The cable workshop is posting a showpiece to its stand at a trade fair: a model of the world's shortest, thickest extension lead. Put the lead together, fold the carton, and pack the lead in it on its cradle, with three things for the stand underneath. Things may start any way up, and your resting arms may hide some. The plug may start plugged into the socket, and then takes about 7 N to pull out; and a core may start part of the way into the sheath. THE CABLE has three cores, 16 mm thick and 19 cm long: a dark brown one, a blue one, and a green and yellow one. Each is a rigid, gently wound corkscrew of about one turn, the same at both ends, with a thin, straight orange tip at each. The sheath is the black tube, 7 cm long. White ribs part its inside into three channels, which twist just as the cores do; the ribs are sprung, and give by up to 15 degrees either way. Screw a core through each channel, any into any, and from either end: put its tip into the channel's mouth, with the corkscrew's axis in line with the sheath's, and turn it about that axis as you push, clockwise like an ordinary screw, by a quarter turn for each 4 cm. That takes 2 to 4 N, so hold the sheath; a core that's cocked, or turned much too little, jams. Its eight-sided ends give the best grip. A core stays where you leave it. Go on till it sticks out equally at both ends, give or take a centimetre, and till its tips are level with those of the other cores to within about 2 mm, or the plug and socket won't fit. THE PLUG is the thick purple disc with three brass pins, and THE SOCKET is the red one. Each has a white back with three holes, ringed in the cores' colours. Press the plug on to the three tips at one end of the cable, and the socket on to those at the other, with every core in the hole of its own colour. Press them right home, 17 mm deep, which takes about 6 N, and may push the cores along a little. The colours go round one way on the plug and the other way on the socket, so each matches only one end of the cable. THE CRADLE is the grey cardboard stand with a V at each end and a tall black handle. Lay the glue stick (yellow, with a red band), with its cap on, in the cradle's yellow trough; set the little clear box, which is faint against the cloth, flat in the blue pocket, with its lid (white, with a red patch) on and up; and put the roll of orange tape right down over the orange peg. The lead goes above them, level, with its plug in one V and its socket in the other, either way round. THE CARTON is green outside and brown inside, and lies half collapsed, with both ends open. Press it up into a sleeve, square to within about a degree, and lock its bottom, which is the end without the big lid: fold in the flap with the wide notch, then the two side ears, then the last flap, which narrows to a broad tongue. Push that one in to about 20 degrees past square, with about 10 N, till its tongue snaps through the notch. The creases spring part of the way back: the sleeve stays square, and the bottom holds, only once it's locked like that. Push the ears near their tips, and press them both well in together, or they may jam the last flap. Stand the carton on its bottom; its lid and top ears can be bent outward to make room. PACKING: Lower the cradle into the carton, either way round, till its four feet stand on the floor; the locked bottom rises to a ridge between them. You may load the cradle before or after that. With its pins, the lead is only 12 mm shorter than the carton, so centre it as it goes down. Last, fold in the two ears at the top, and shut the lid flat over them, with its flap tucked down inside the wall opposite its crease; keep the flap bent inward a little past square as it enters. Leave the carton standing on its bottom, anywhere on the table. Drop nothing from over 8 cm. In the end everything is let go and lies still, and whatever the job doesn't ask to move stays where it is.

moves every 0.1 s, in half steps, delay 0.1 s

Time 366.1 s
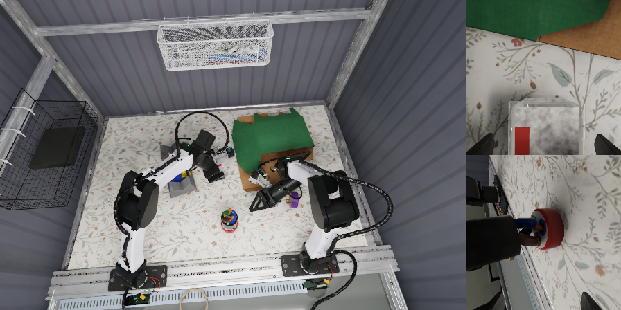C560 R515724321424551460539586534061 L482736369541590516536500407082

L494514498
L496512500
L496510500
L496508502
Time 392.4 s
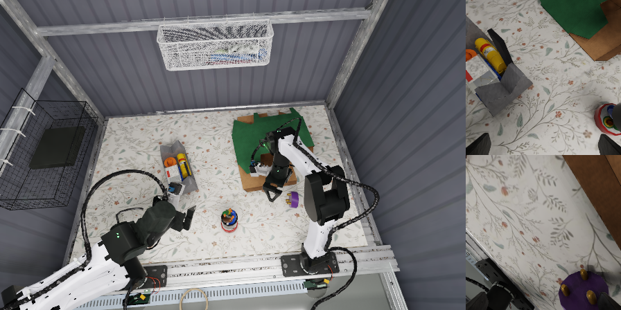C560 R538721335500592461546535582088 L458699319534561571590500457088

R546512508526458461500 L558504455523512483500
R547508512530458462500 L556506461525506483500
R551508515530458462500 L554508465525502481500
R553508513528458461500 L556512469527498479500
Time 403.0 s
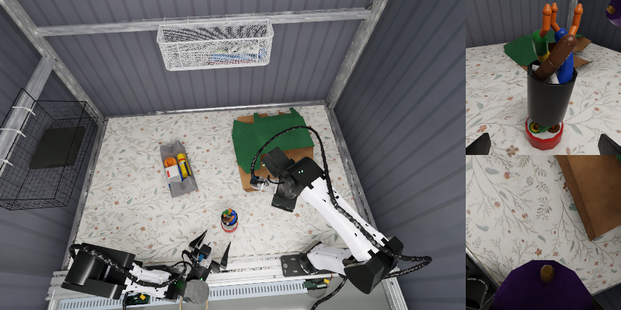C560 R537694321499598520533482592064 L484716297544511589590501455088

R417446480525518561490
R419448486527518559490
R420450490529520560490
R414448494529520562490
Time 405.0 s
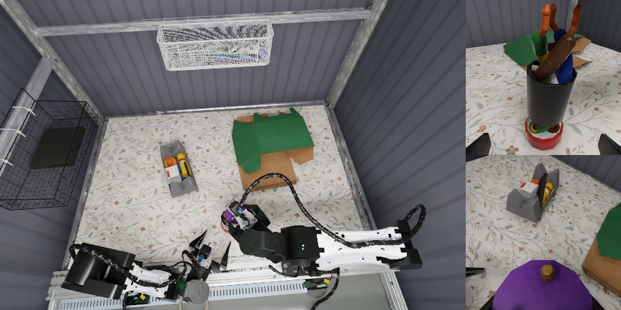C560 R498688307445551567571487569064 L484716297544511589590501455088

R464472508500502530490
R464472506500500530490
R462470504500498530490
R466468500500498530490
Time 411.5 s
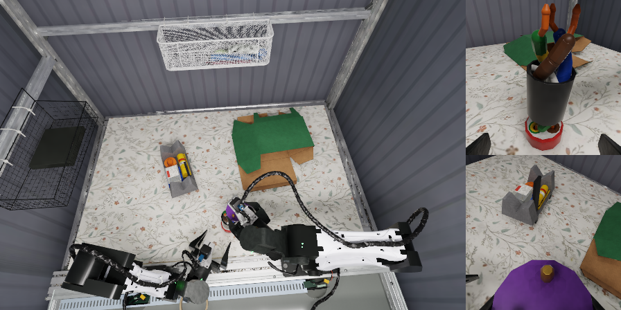C560 R499688309446550568573488567064 L484716297544511589590501455088

R500500500
hold
R490486501501500510490
R486476501501500516490
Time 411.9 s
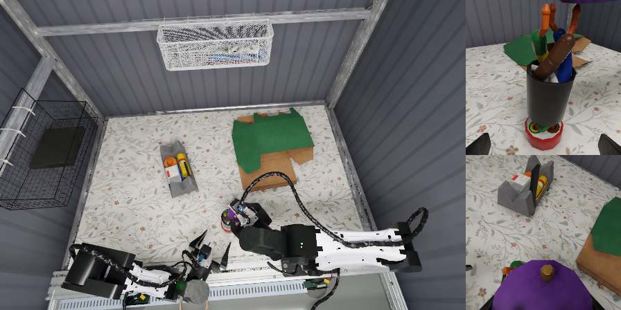C560 R501691309450554568572483567064 L484716297544511589590501455088

R484474501501500516490
R484474501501500516490
R484474501501500516490
R484474501501500518490
R484474501501500518490
R484474501501500516490
R484474501501500516490
R484474501501500516490
R484474501501500516490
R484474501501500516490
R484474501501500516490
R486478501501500514490
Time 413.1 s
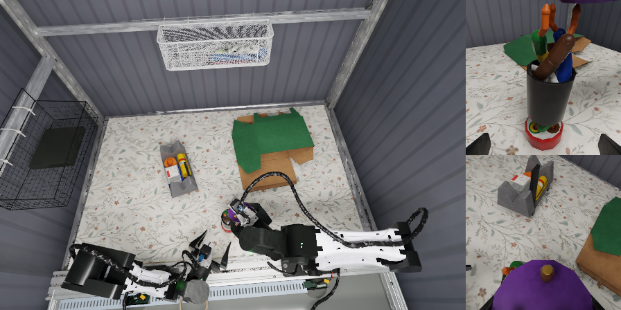C560 R500690309449553568573485567064 L484716297544511589590501455088

R490482499501500512490
R494486500502500508490
R496488500502500508490
R496490500
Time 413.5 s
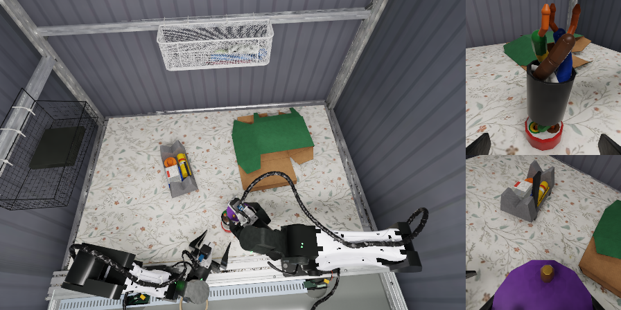C560 R499689309448552568573486567064 L484716297544511589590501455088

R496490500
R496492500
R496494500
R496494500
R496494500
R496494500
R496494500
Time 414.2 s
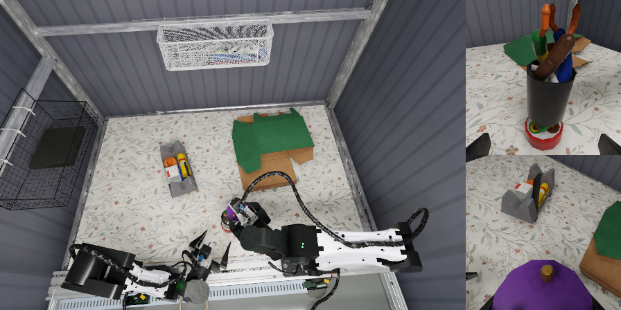C560 R499689309447551568573487567064 L484716297544511589590501455088

R498496500
R498496500
hold
R486490499501500510490
R464478496501498522490
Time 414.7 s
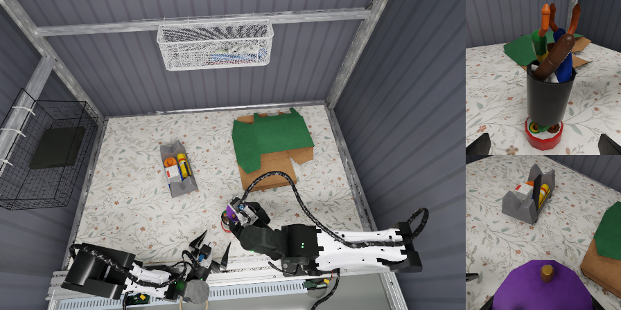C560 R499688309446550568573488567064 L484716297544511589590501455088

R456472494503498528490
R464480494503498522490
R476494497501500514490
R488504497502500506490
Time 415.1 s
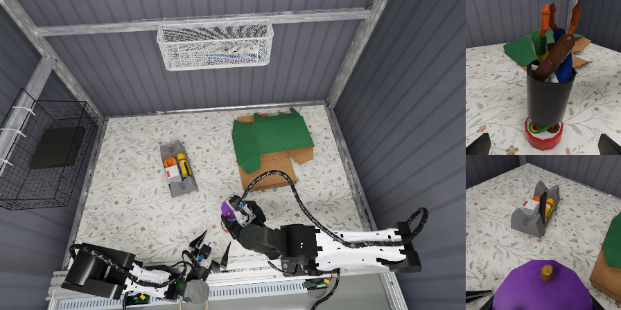C560 R494683309441543568574497567064 L484716297544511589590501455088

R492512496
R494514496
R496516496
R496516498
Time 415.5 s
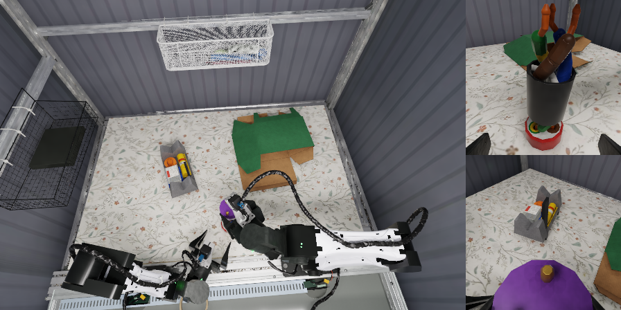C560 R493683309440542568574498567064 L484716297544511589590501455088

R498518498
R498516498
R498518498
R498518498
R498516498
R498516498
R498516498
R498516498
R498516498
R498514498
R498510498
hold
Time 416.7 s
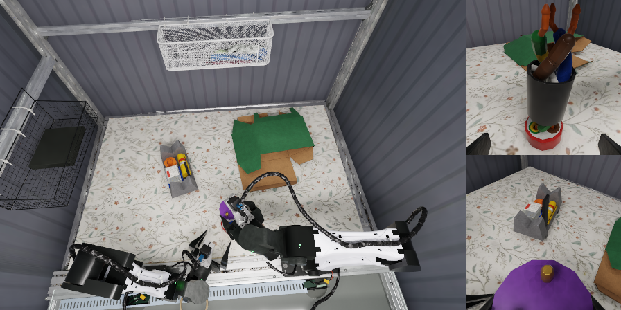C560 R493685309440543568574496567064 L484716297544511589590501455088

hold
hold
hold
hold
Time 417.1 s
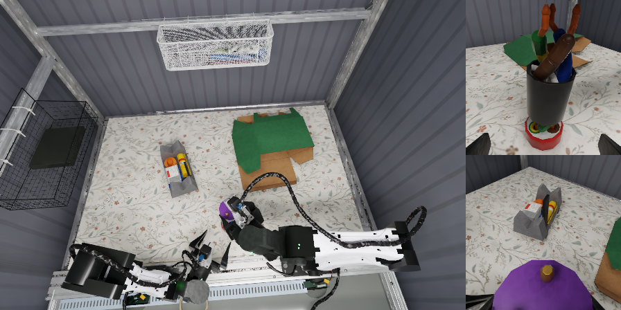C560 R493685309440542568574497567064 L484716297544511589590501455088

hold
R498508500494500498490
R494512502488500495490
R494514502488500495490
R494514500486498495490
R498508502484498499490
R498506502484498499490
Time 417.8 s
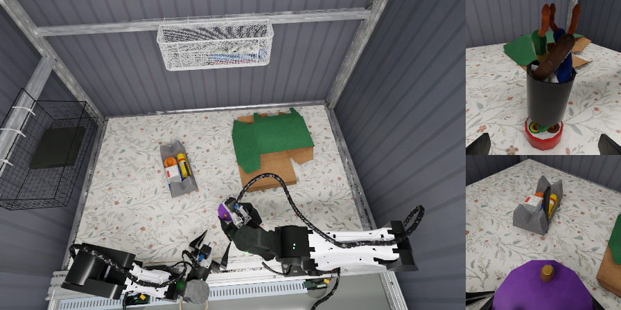C560 R492689309442547567575497566064 L484716297544511589590501455088

R498500500488498499490
R496496496490498499490
R500492498494498502490
R502490498
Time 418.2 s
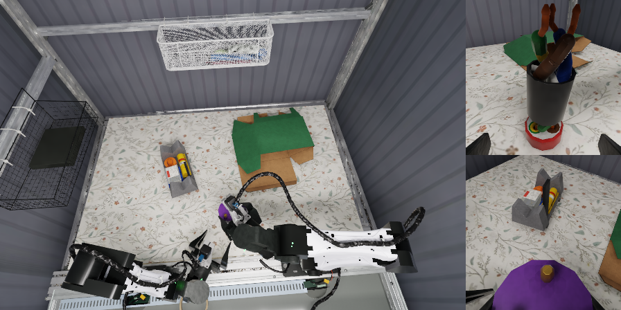C560 R492690309443549566575498566064 L484716297544511589590501455088

R502488498
R502488498
R502490498
R502488498
R502488500
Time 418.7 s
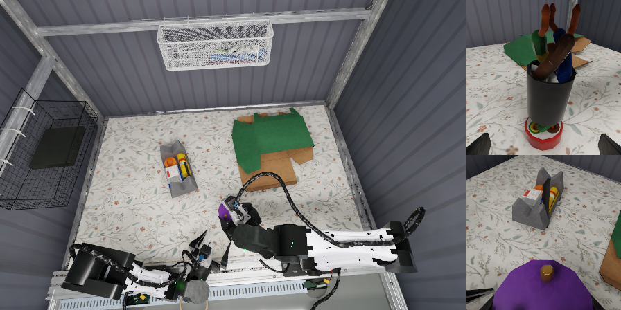C560 R492690309443549565575499566064 L484716297544511589590501455088

R502490500
R502490500
R502488500
R502488500
R502488500
R502488500
R502488500
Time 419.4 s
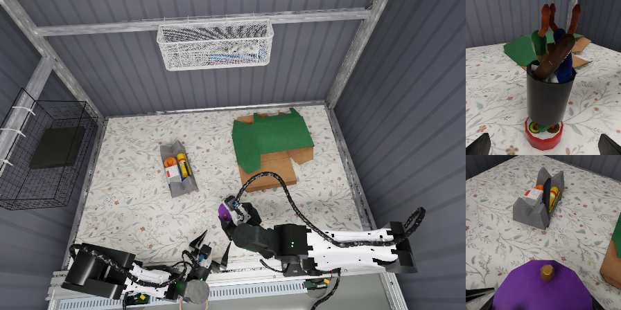C560 R492691309443550565575499567064 L484716297544511589590501455088

R502488500
R500490500
R500494498
hold
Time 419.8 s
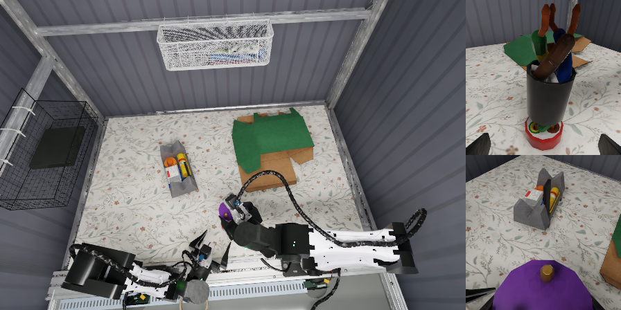C560 R492689309442550565574500567064 L484716297544511589590501455088

hold
hold
R498496500
R496498500
R496502500
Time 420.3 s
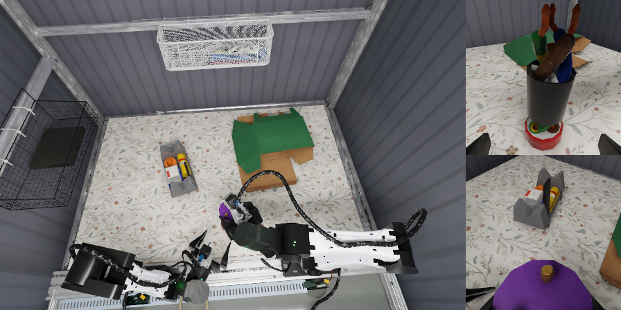C560 R493689309442550564574500567064 L484716297544511589590501455088

R498508500
R498514500502500498490
R498518498
R498524498
R498528498500498498490
R500534498500496498490
R502534500500500498490
R502532500500504498490
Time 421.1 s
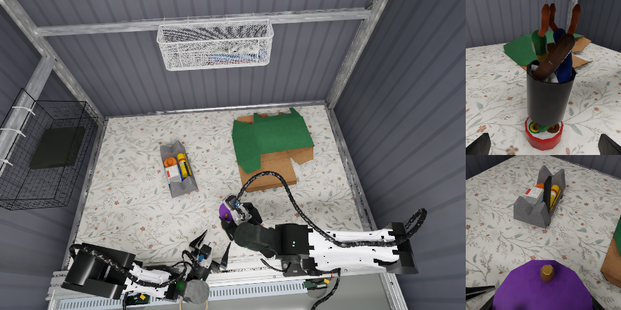C560 R493692309442551564574500567064 L484716297544511589590501455088

R498528500500500496490
R498530502500498496490
R500536500500498494490
R502540498500498492490
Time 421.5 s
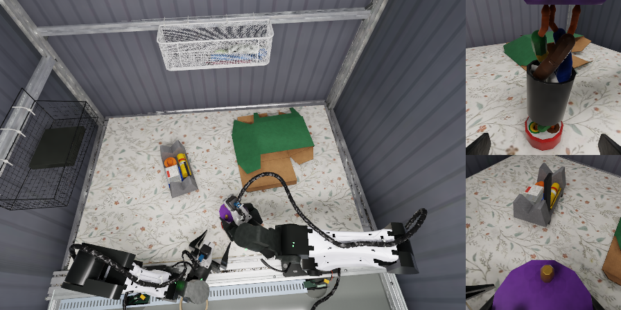C560 R493693309442551564574501567064 L484716297544511589590501455088

R502540496501498490490
R504540496501498490490
R502538496501498490490
R504536496501498490490
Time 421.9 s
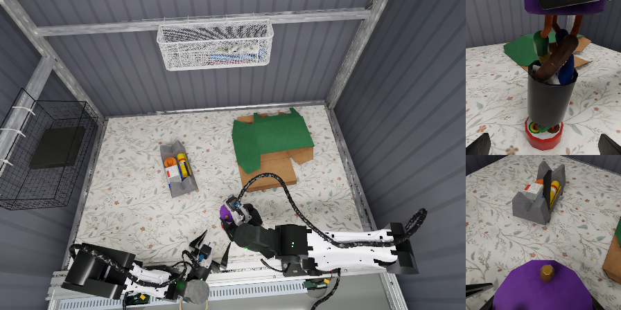C560 R493694309443551564574500567064 L484716297544511589590501455088

R502532498501498490490
R502532498501498490490
R502532498500498492490
R502532496500498492490
R502532496501498490490
R502532496501498490490
R502532498501498490490
R502532498501498490490
R502532498501498490490
R502532496501498490490
R502532496501498490490
R504532498501498490490
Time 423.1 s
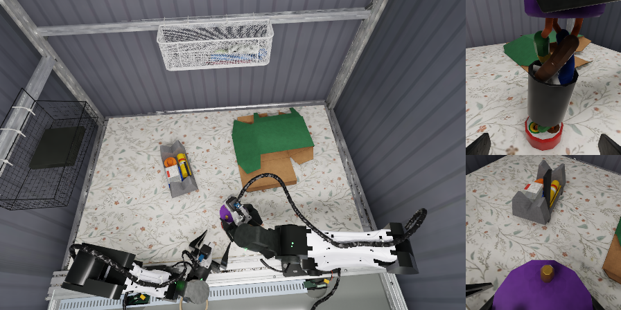C560 R493694309442551564574500567064 L484716297544511589590501455088

R504532498501498490490
R504532498501498490490
R506528498501498490490
R508526500501500490490
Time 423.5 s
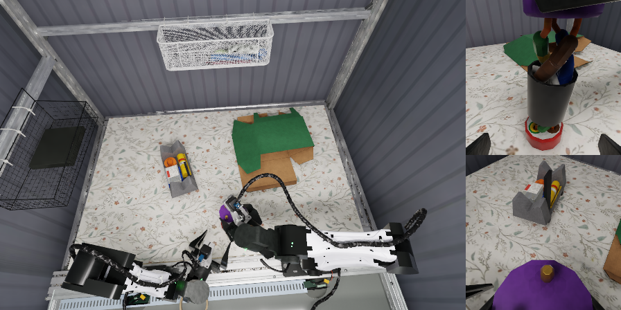C560 R493694309442551564574501567064 L484716297544511589590501455088

R506526504501500490490
R504526508501498490490
R501526512501498490490
R497526514501498490490
R495526514501498490490
R495526512499498490490
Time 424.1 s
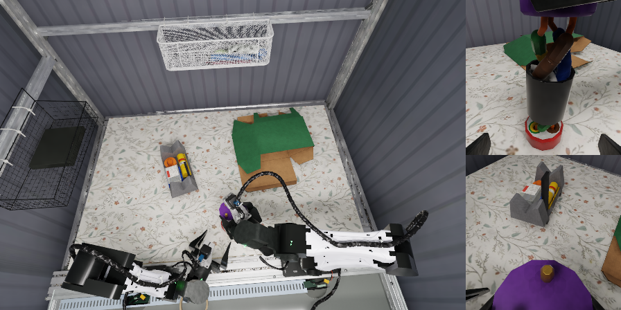C560 R492694311443551565575501566064 L484716297544511589590501455088

R498526508499496490490
R500526504499496490490
R504534500499496486490
R508542498497496484490
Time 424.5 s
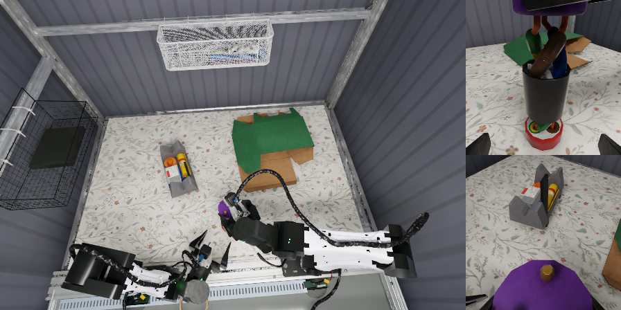C560 R492694312442550564575501566064 L484716297544511589590501455088

R510544497497496482490
R510548497497496480490
R510548495497496480490
R510548497497496482490
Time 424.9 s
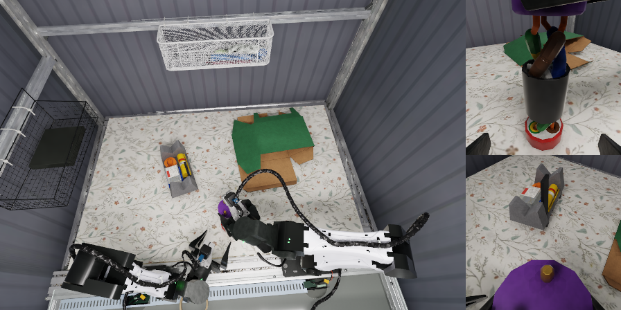C560 R491694312442550564575501566064 L484716297544511589590501455088

R508534498499498486490
R502522500500498492490
R500514500500498496490
R498508502500500498490
R498508502
R498508502
R498508502
R498508502
R498508502
R500508502
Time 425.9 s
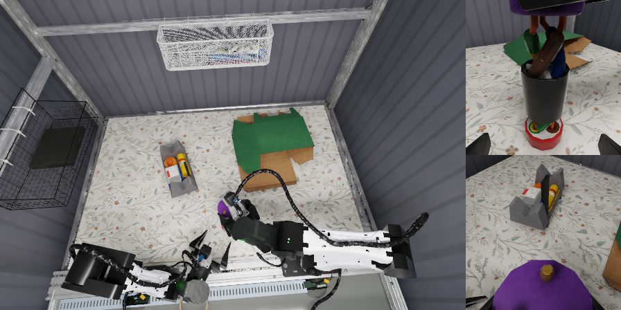C560 R491694313442550564575501566064 L484716297544511589590501455088

R502508500
R502508498
R502508498
R502508498
R502508498
R502508498
R502508498
R502508498500498496528
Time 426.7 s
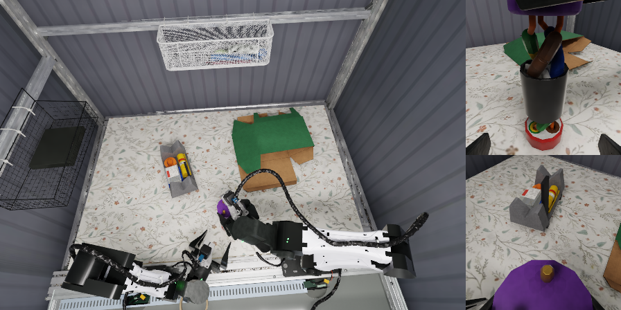C560 R491694313442550565575501566064 L484716297544511589590501455088

R504508498500498496528
R504508498500498496524
R504506498
R504506498
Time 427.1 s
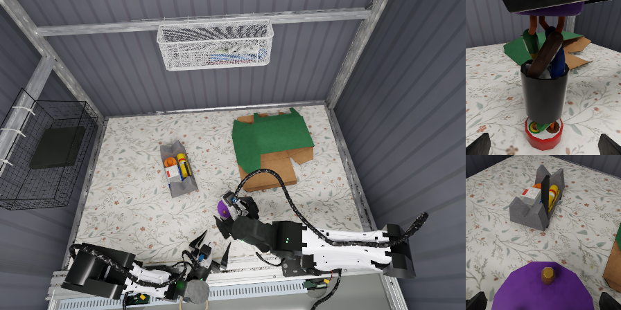C560 R491694313442550565575500567090 L484716297544511589590501455088

R504506498
R504506498
R504506498
R502488500500500500500
R500470500500502502500
R498460500490502497500 L504506508
R494450500484500493500 L507510516500502502500
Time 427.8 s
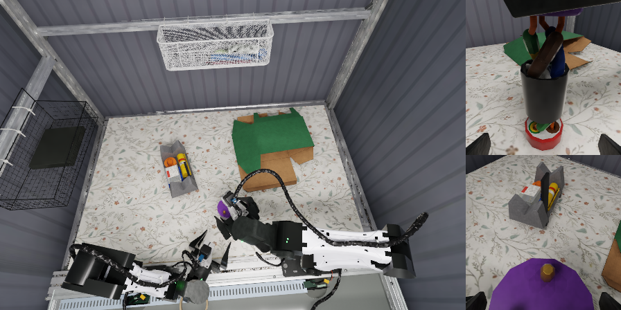C560 R491693313443552564574499567090 L485716297544511589590500455088

R494454498475500485500 L517512529502502502500
R504472496467500476500 L520510539504504500500
R510488493464500470500 L535502550506504494500
R517496489462500468500 L545490552509506488500
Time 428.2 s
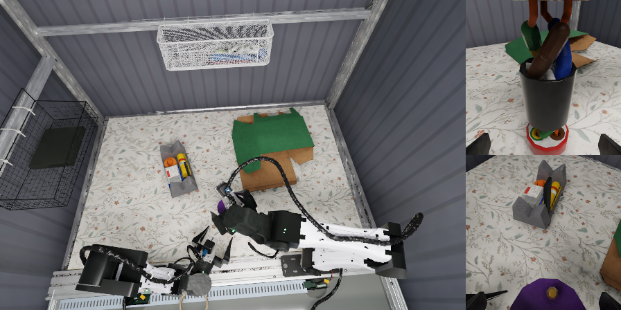C560 R489685314448563557575501567090 L486720303542511590590504457088

R517502485471498474500 L544480536507508484500
R519500483469498474500 L544472530505510482500
R519496485469500474500 L538472530505510486500
R513490491475502479500 L527482525503506490500
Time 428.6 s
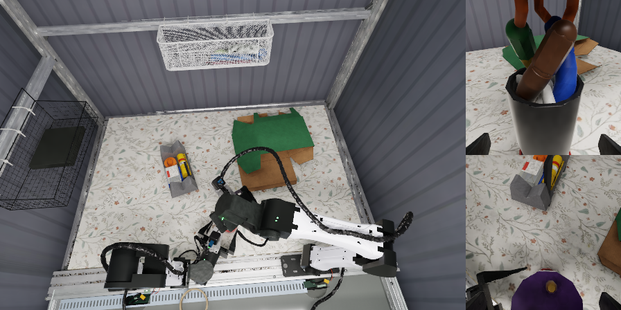C560 R490684313457577547574500567090 L491719310543507590590501457088

R515492489473500479500 L525490523502506494500
R519496485473498475500 L523492519502506496500
R517492489477500479500 L521494519502506496500
R517490487475498477500 L517494515502506498500
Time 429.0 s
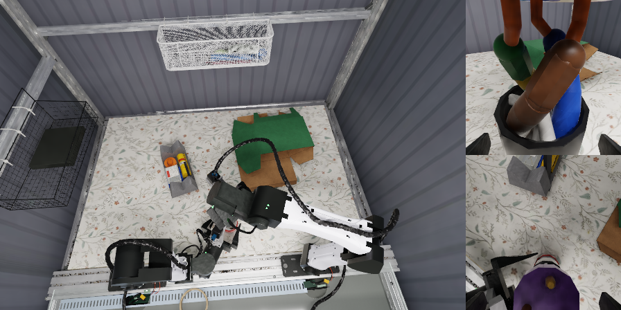C560 R489682313465585538574501567090 L493719314543507590590500457088

R521492485471498474500 L515494511502506498500
R519488487471498472500 L514492509
R521492485471498472500 L512492505
R523498481475496477500 L510494503
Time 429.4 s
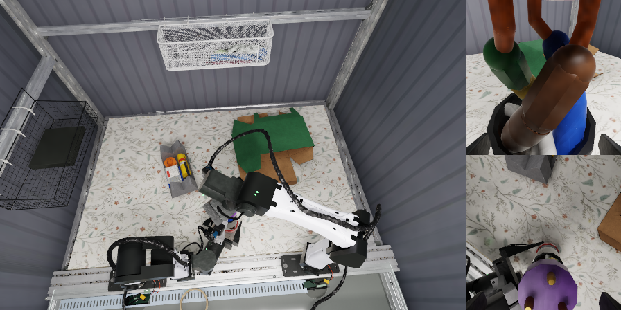C560 R489680313473592528574501567090 L494719316544507590590501456088

R525500481479498479500 L508494502
R525500483487498485500 L508494502
R519498487491498489500 L508492502
R517500491496498494500 L502494502
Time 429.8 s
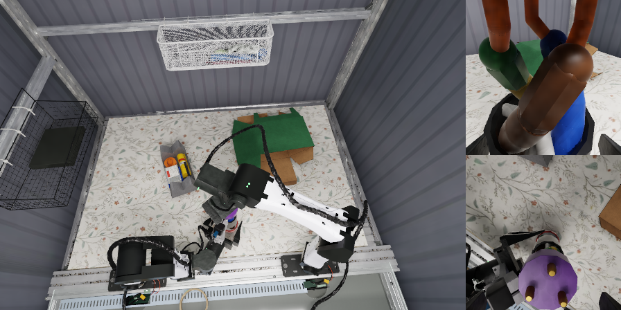C560 R491680312479595521574501567090 L494719315544507589590501456088

R514498495 L496498500500500498500
R512498497 L494498500
R512498497 L496500500
R512498497
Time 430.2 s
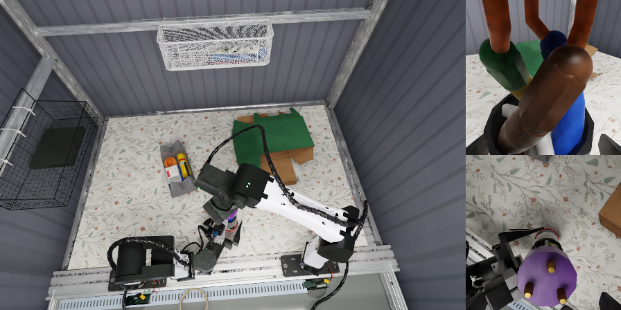C560 R491680312480596521574501568090 L494719315544507589590501456088

R512498497
R512498497
R512498497 L496500500
R510498495
R506498496
R504496496
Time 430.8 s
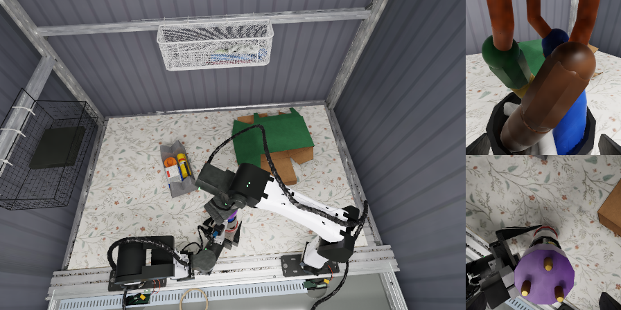C560 R492680311481596521574500568090 L494719315544507589590501456088

R504496496
R504496496
R504496496
R504496498
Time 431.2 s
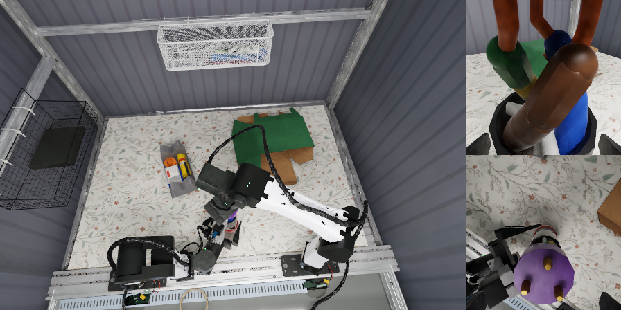C560 R492680311481596520574500568090 L494719315544506589590500456088

R504496498
R504496496
R504496496
R504496496
R504496498
R504496496500502500460 L500500500500500502460
R502496496500502500460 L500500500500500502460
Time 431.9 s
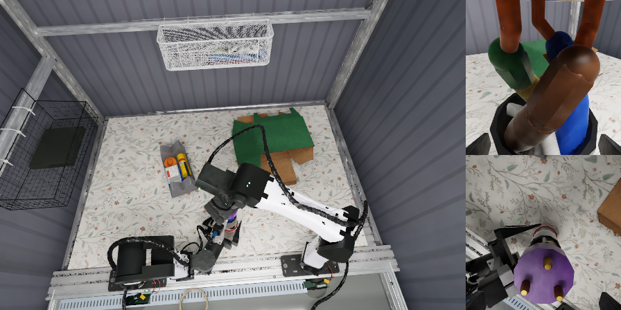C560 R492680311481596520574500568072 L494719315544506589590500456070

R502496498500502500460 L500500500500500502460
R502496498502500500460 L500500500500500502460
R500496498502500500460 L500500500500500502460
R500496498502502500478 L500500500500500502460
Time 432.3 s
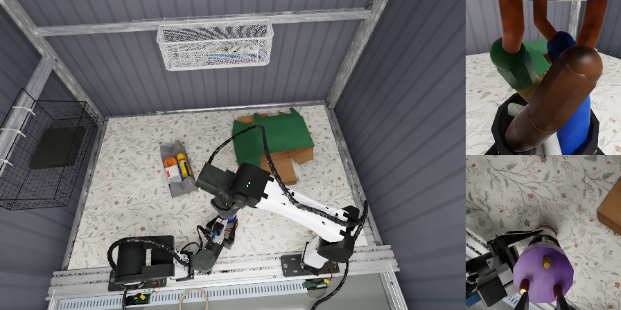C560 R492680311482596520574500568003 L494719316544506589590500456058

R500496498
R502496500
R502496500
R502496500
R500496500
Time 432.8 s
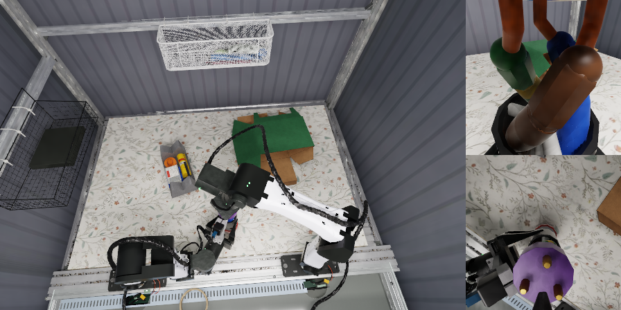C560 R492680311482596520574500568000 L494719316544506589590501456058

R502496500
R502496500
R500496500
R500496498
